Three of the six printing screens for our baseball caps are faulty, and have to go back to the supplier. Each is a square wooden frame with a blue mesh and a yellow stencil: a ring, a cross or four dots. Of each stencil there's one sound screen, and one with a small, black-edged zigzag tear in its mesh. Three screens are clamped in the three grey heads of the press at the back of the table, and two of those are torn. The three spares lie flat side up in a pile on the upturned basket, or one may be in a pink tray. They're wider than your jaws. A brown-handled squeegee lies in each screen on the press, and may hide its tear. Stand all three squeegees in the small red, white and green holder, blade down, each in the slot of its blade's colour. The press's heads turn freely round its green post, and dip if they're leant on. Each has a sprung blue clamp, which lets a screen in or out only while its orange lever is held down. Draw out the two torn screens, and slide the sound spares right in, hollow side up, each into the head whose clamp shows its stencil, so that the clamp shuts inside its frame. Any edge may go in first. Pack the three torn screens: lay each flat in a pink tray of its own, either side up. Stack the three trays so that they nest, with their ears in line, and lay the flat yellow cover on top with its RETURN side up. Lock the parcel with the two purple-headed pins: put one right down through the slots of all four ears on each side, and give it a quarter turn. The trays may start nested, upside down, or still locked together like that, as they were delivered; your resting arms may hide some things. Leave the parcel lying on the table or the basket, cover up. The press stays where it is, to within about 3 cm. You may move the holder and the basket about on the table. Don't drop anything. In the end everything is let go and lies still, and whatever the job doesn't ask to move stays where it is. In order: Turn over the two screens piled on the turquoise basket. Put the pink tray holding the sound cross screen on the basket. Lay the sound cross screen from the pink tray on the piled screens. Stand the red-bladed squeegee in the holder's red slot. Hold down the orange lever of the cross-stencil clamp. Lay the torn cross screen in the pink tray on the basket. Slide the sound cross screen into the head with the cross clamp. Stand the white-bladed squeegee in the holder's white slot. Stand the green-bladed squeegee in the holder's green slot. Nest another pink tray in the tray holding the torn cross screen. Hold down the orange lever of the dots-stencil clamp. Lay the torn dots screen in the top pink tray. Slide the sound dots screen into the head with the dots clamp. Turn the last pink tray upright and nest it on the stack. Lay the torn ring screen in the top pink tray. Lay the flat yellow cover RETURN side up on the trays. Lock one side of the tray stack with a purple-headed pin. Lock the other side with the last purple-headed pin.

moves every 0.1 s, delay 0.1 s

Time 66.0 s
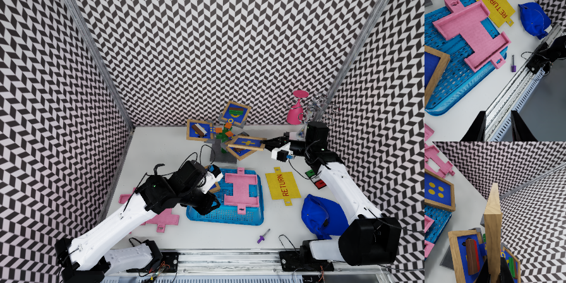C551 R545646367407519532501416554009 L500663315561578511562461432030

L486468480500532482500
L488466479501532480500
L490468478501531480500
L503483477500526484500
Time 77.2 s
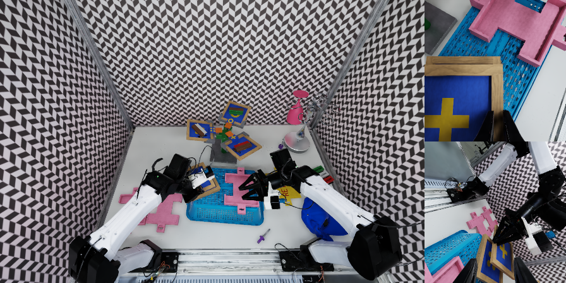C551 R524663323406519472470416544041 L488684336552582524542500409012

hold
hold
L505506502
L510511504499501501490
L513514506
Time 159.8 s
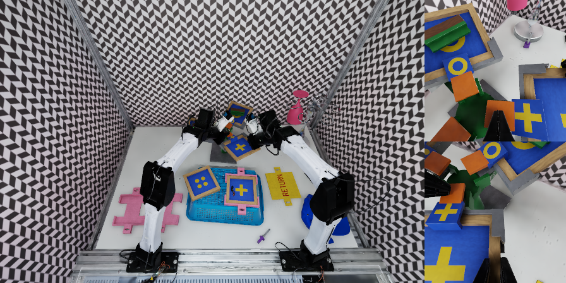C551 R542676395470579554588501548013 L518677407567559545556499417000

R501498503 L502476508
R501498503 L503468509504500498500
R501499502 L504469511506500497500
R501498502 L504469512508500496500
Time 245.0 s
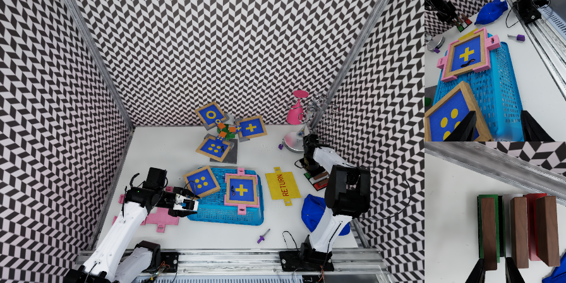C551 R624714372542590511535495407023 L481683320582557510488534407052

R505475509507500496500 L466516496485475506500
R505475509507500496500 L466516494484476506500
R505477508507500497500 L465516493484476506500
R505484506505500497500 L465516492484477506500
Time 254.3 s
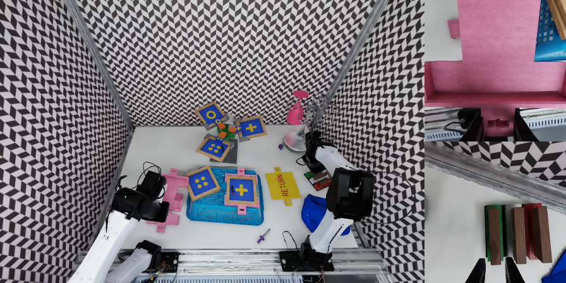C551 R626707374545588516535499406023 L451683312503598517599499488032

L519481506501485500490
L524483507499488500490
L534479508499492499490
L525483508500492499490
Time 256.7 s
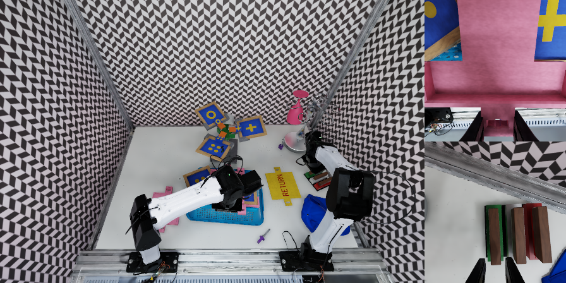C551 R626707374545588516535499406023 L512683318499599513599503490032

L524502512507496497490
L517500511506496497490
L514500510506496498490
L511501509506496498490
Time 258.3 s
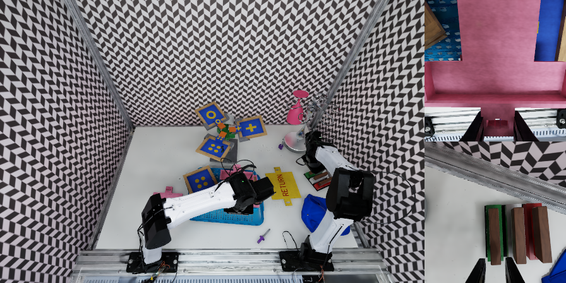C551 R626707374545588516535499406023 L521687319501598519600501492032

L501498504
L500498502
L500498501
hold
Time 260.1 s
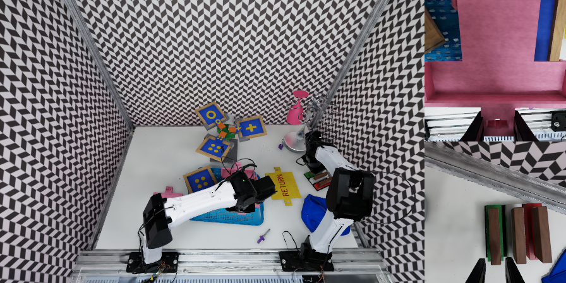C551 R626707374545588516535499406023 L524686320504598521600498493032

L509511497499500503490
L506511497
L504511498
L504512498
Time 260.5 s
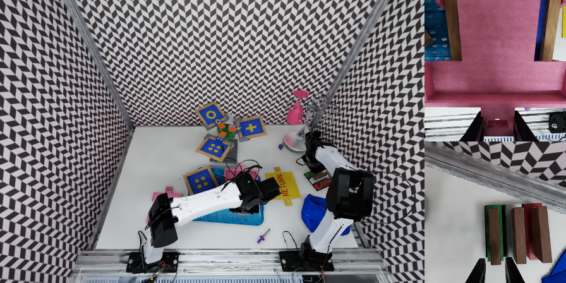C551 R626707374545588516535499406023 L526688320503598521600499492032

L505513498
L504513498
L503511498
L501509499
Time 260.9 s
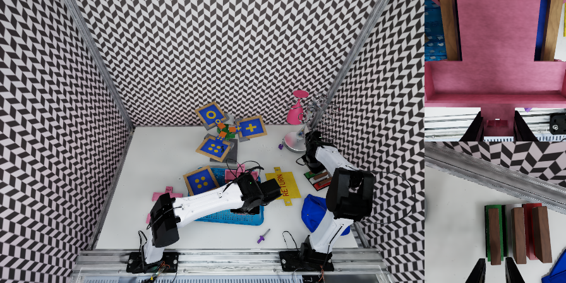C551 R626707374545588516535499406023 L527689320503598521600499493032

L500509499
L500509499
L499509498
L499509498
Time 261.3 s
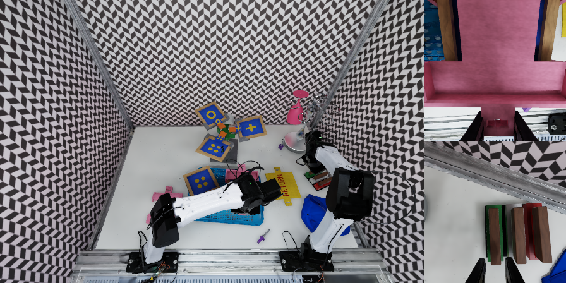C551 R626707374545588516535499406023 L528689320502598521600499493032

L498507498
L499504500
L499502500
hold
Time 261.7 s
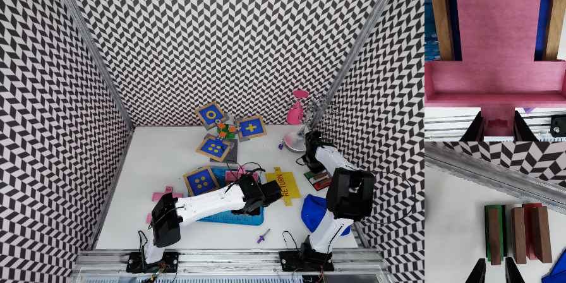C551 R626707374545588516535499406023 L528691319501598520600500493032

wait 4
L499500500
L499501500
L499502500
L500502500
L500502500
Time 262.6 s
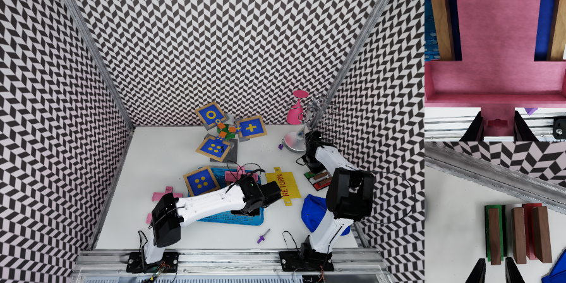C551 R626707374545588516535499406023 L527692319500598520600501493032

L500503500
L499502499
L498502499
L498502499
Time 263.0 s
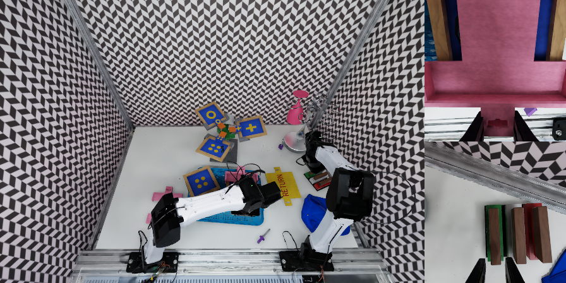C551 R626707374545588516535499406023 L528693319501598521600500493032

L498502499
L498502499
L498501499
L499501499
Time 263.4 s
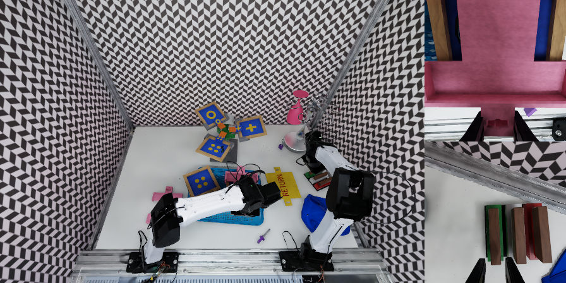C551 R626707374545588516535499406023 L528693319502598521600500493032

L499501499
L498501499499500501515
L498501499499500501515
L499501499499500501514
hold
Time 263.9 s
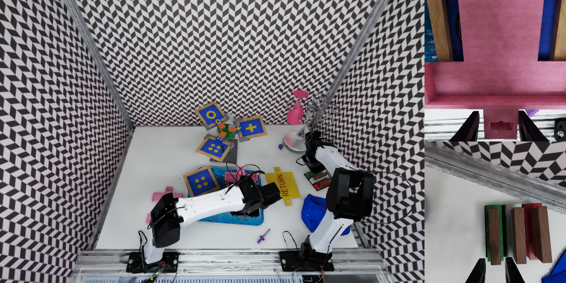C551 R626707374545588516535499406023 L527694319500598521600501493045

L501498500
L501498500
R492493502500496500476 L501491500
R485487505501492500476 L502484500
R474473509504486500492 L502475500
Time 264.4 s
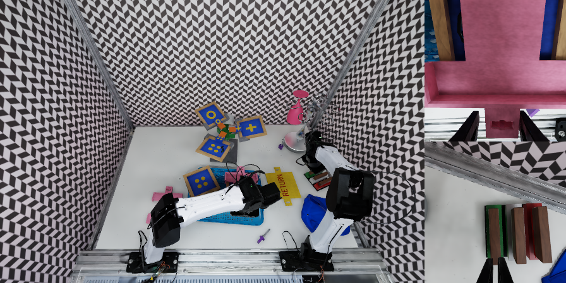C551 R625707374545588516536499407000 L527692319500598521600501493045

R463459512506480500500 L501471499
R461450514508478500500 L498478498
R463449513508478500500 L496486497
R470458510506481500500 L494494497498500503500
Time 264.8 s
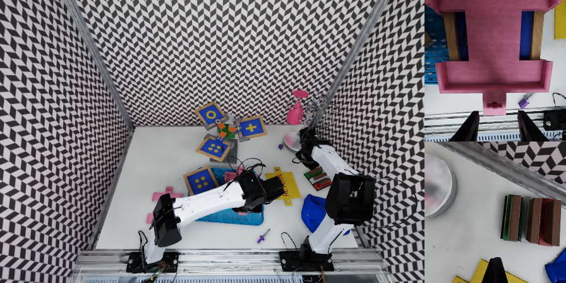C551 R614697379540586530554504416000 L528683320503598522600499493045

R470464507505481499500 L496495500
R468465507505480499500 L497494503
R469465507505481499500 L498493503500501500500
R468461510506480500500 L496491507501502500500
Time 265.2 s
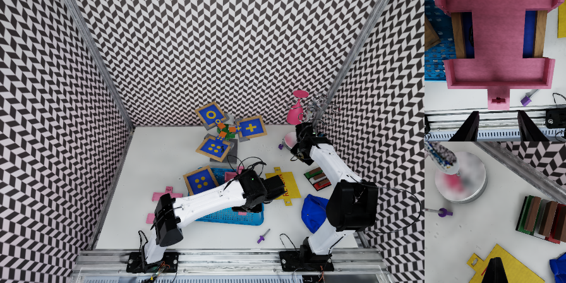C551 R605689382534585540568506427000 L527682319501598521600501493045

R467460510507480500500 L495488512502503499500
R469464508506481500500 L495486514503503499500
R469466507506482500500 L491480522505506498500
R470467507506482500500 L487474529507508498500
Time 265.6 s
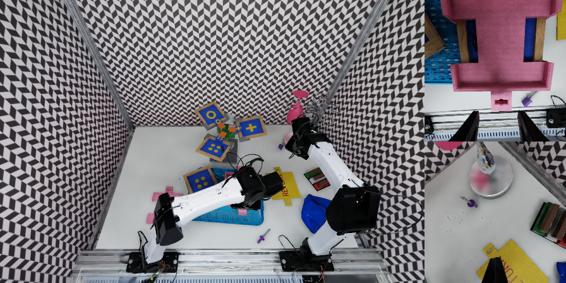C551 R596680386526583549580509441000 L526680322501598521600501491045

R469467507507481500500 L483467537510510497500
R468468507507481500500 L481461540511511496500
R468467507507481500500 L481458540513512495500
R468467508508481500500 L482458540513513495500
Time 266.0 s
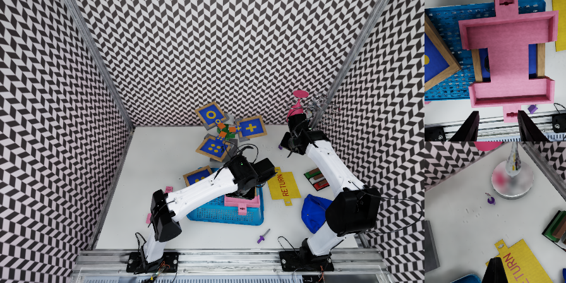C551 R587675388518581556589511456000 L521674333504596527599501483045

R476472506507485500500 L486466530511511496500
R476476505506485501500 L487468532511512496484
R474475507507485501500 L487469534512513495484
R469472509508483501500 L486466541514513493491
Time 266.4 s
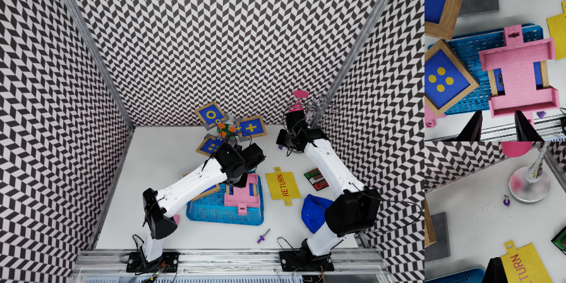C551 R580670390510579560594512469000 L516669342506595532597502474030

R473477508507485501500 L490468534513511493500
R473480509507485501500 L491470533513512493500
R473482510507484501500 L491474535513514493500
R468481512507482501500 L488475542513514493500
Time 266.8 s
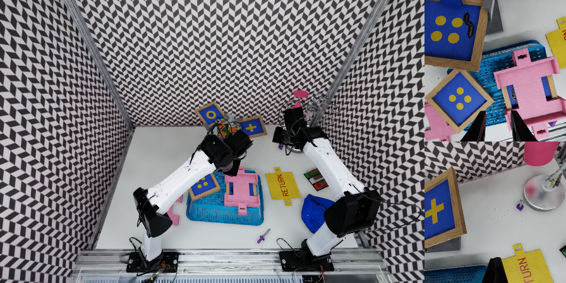C551 R573665392501577564598513483000 L511664353512591539594502466030

R473483512507485501500 L491478534512512493500
R472486512507485501500 L494480534510511493500
R471488512507484500500 L495483535509511493500
R467487513507482501500 L492483542509510493500
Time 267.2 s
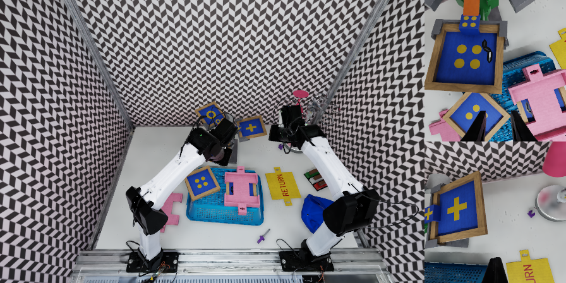C551 R567663394493575566599513496000 L505662363517589543591502459030

R471486512507485501500 L494484537508507494500
R471487512507485501500 L497489538507507495500
R470487512508484501500 L498495539506506495500
R466487513508482501500 L494498545505505495500
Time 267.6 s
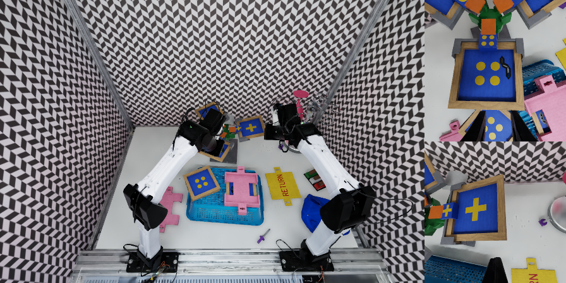C551 R560661396484573567599512510000 L500661374520587544590502456030

R471489511507484502500 L494496538505504496500
R470489512507484502500 L495497538506504496500
R468489512508483502500 L495499537505505496500
R464489513509481502500 L491501543505504495500
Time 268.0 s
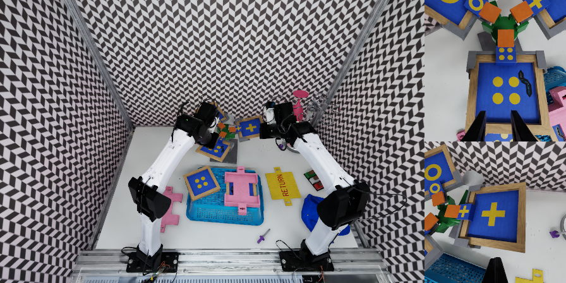C551 R554661399476571567597512522000 L495663383519588544590502456030

R470490510507484502500 L493499535505503495500
R465491511508481502500 L494502526505504496500
R459491513510478502500 L496502519506505496500
R450493515511473502500 L500499516506504496500
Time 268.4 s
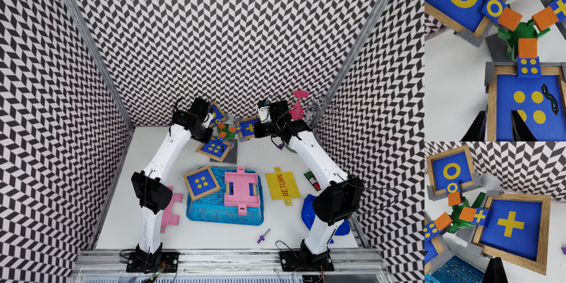C551 R545661402465568565592511538000 L490667392520588544590502456030

R446496515511471502500 L500496513506503496500
R445496515511470502500 L504486511507503495500
R448496513511470502500 L505487509507503495500
R460494508510477502500 L504487508506502496500
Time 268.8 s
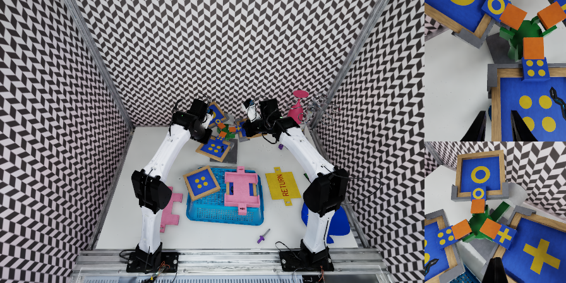C551 R530663407449564558579507561000 L489670394520588543589501455030

R465495505509479502500 L504487508506502496500
R468495503508482502500 L503487506505501496500
R468495504507483503500 L502488505505501497500
R471499502505484502500 L501490502504501498500
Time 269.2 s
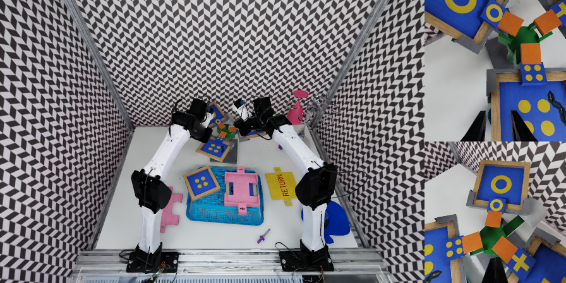C551 R522664410441561553568503573000 L490669395523586546589501454030

R477499500504487502500 L500492500
R482500497503490502500 L499495499
R484501495502492502500
R484502495502493502500 L499503499
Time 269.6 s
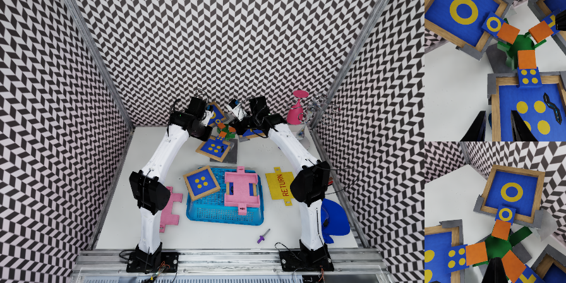C551 R518665411437560549562502578000 L490666396525584548588501453030

R484504495502494502500 L500504499
R484506496501494502500 L500504499
R484508497501494502500 L500502500
R487505498501495502500
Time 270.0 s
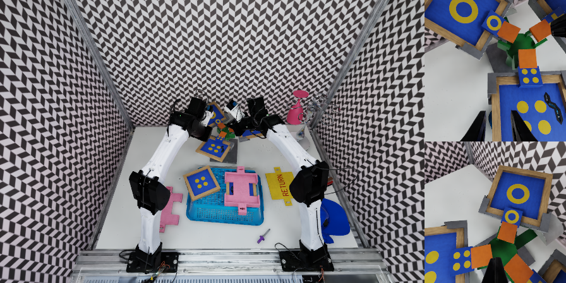C551 R516665409435559548560501580000 L490666396525584548588501453030

R489504499501496502500
R491504499501496502500
R492503499501496502500
R492504499501496502500
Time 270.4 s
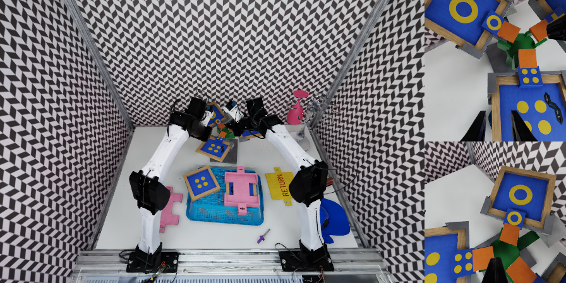C551 R515665410435559548559501580000 L490666396525584548588501453030

R492504498500497502500
R493504498500497502500
R494503499
R497501500
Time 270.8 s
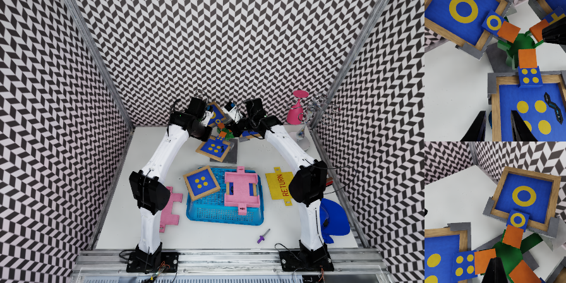C551 R513667409433558546557501582000 L490666396525584548588501453030

hold
hold
hold
hold
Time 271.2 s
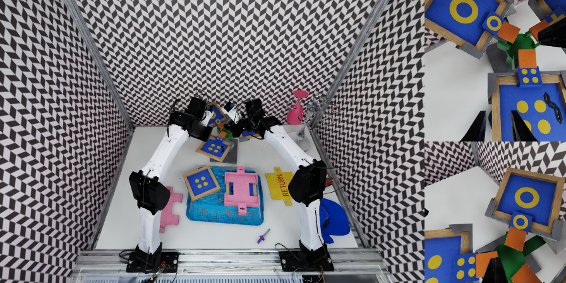C551 R513667409432557546557502582000 L490666396525584548588501453030

L500502500
L500502500
R498508498 L500502500
R495516495 L500502500
R494522494 L500502500
R494513494
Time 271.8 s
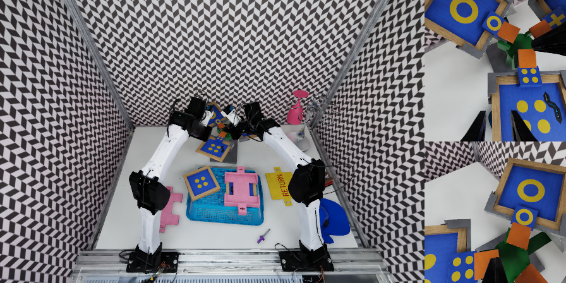C551 R512674408433560543556504583000 L490666396525584548588501453030

R496493499506501502500 L500502500
R499494496503502501500 L500502500
R501500495 L500502500
R502502495
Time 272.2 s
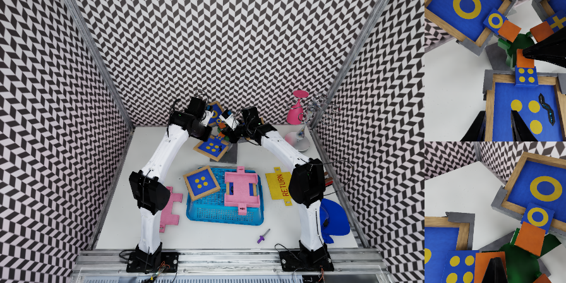C551 R510676409431556545555501583000 L490666396525584548588501453030

R503505494498502499500
R504508494498502498500
R504509493497502498500 L500502500
R504511492496502498500
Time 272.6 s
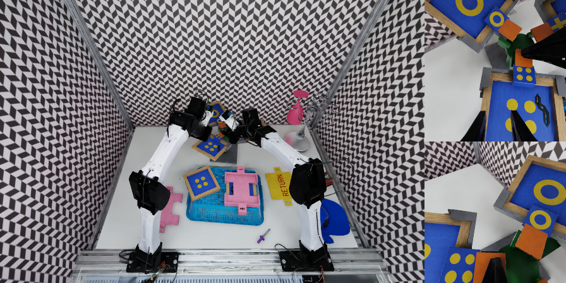C551 R510677409430554547555499583000 L490666396525584548588501453030

R504513491495502497500
R505514490495502497500
R505513489495502497500
R504511489494502497500
